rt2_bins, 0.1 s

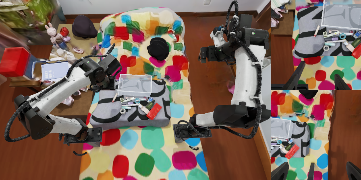R 273 -352 474, 47 1 -88, 1 -100 0, 94. L 209 157 351, 31 1 -95, -2 -100 -2, 58. Camera -174 21 996, 48 -2 -88, -4 -100 0

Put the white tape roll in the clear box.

0 128 128 128 128 128 128 0 128 125 121 128 128 129 100
